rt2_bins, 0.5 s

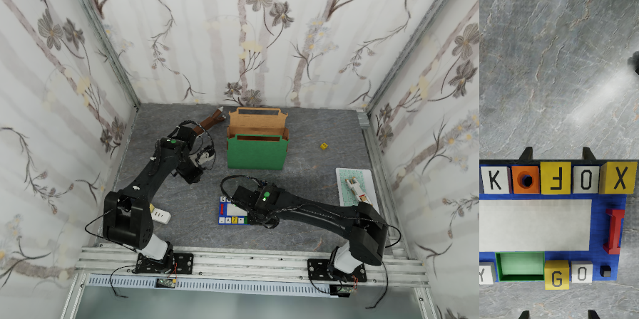R 150 -34 95, 16 -1 -99, 1 -100 2, 38. L 293 221 115, 11 -13 -99, -72 -70 2, 34. Camera -122 33 974, 50 2 -86, 4 -100 0

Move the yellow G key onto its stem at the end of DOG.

0 130 127 108 128 128 128 153 128 128 128 128 128 128 164
